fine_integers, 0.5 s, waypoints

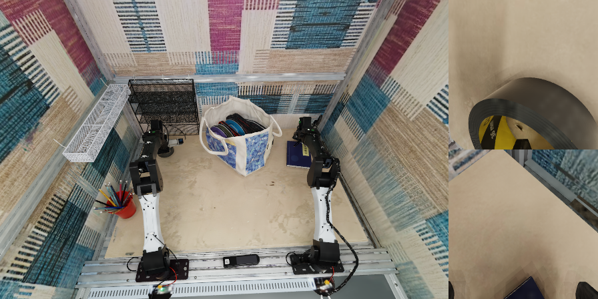R 637 -464 34, 49 -50 -71, -71 -70 1, 97. L 610 385 39, 50 7 -86, -84 -19 -50, 0. Camera -133 66 869, 65 -2 -76, -4 -100 0
63729,-46446,3366,24523,-10189,10088,9720,60991,38506,3856,-21080,17055,-5045,0

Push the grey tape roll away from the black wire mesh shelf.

63472,-45614,603,25044,-9843,9723,9720,56610,37166,2436,-21709,17787,-4179,0
